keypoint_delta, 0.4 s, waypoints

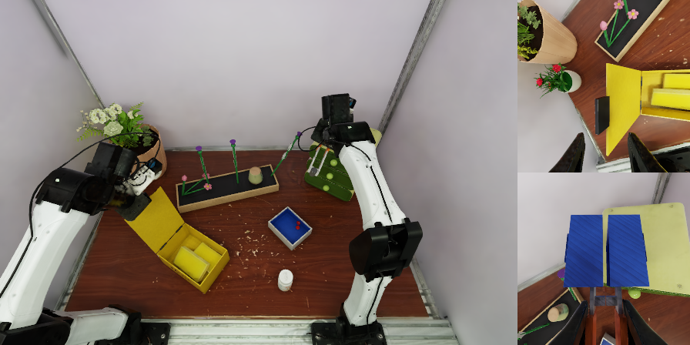R 210 561 607, 15 68 72, 88 23 -41, 33. L -333 573 383, -11 87 48, 77 38 -51, 43. Camera 877, -1 77 64, 100 2 0

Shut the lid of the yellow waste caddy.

R526519553604490478544465499 L500500500503502498497498502
